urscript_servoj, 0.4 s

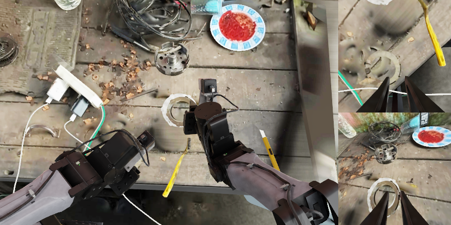R joints 31 89 32 23 13 17, 355 -75 61, 79 22 -57, 19 -97 -13, 25. L joints -44 68 35 -38 0 -1, 174 90 43, 24 -21 -95, -68 -73 0, 34. Camera 48 -23 811, 35 2 -94, 7 -100 0
servoj([0.5398, 1.5605, 0.5608, 0.3963, 0.2216, 0.2944]) # right
rq_move(186) # right
servoj([-0.7744, 1.1869, 0.6127, -0.6637, -0.0009, -0.0219]) # left
rq_move(161) # left

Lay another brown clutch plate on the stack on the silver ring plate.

servoj([0.2580, 1.1892, 0.6286, -0.3019, -0.0177, 0.0408]) # right
rq_move(187) # right
servoj([-0.7792, 1.2453, 0.5653, -0.5376, -0.0052, -0.0612]) # left
rq_move(160) # left
